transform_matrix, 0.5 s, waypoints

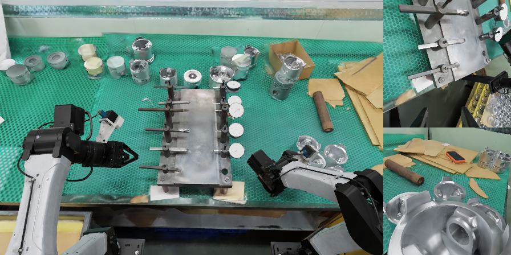R 268 -340 126, 49 -84 -25, -84 -53 13, 84. L 217 230 261, 30 -59 -75, -25 -81 54, 37. Camera -82 47 857, 56 1 -83, 2 -100 0
right matrix: 0.242 -0.840 0.485 0.268 -0.147 -0.526 -0.837 -0.340 0.959 0.131 -0.252 0.126; gripper: 0.084
left matrix: 0.921 -0.253 0.296 0.217 -0.031 -0.805 -0.592 0.230 0.388 0.536 -0.750 0.261; gripper: 0.037

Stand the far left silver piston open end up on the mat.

right matrix: 0.078 -0.874 0.480 0.278 -0.125 -0.486 -0.865 -0.346 0.989 0.007 -0.147 0.071; gripper: 0.043
left matrix: 0.921 -0.253 0.296 0.217 -0.031 -0.805 -0.592 0.230 0.388 0.536 -0.749 0.261; gripper: 0.038
